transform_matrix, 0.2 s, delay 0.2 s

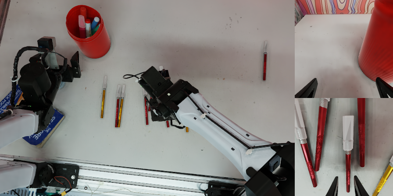R 235 -46 27, 1 2 -100, 24 -97 -2, 25. L 378 304 57, 89 4 -45, 4 -100 -1, 93. Camera 140 4 746, 18 2 -98, 11 -99 0
right matrix: 0.971 0.239 0.008 0.235 0.239 -0.971 0.019 -0.046 0.012 -0.017 -1.000 0.027; gripper: 0.025
left matrix: 0.454 0.041 0.890 0.378 0.011 -0.999 0.041 0.304 0.891 -0.009 -0.454 0.057; gripper: 0.093

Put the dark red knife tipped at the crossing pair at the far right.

right matrix: 0.971 0.239 -0.022 0.232 0.239 -0.971 -0.028 -0.050 -0.028 0.022 -0.999 0.011
